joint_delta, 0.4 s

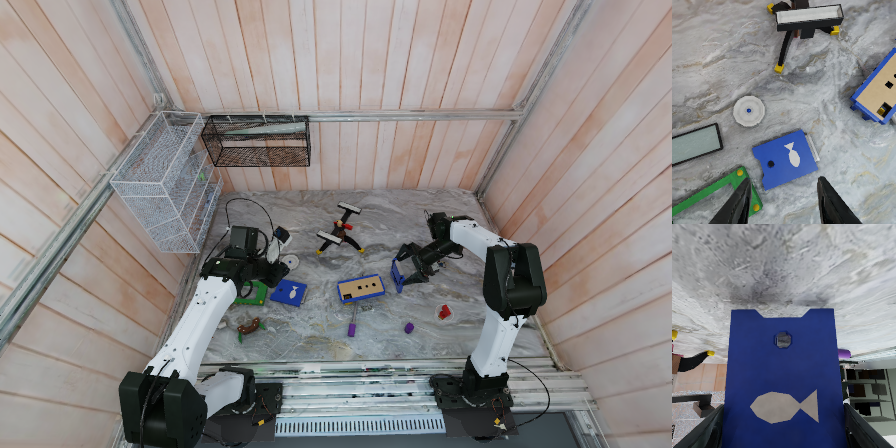R joints 5 112 79 -63 -47 80, 324 -154 88, -14 72 -68, -98 -20 -1, 78. L joints -8 68 58 -45 16 22, 299 213 177, 49 -35 -79, -58 -81 0, 47. Camera -117 59 880, 63 -1 -78, -2 -100 0

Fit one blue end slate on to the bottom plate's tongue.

R503502507480463499486 L500500500500500500499
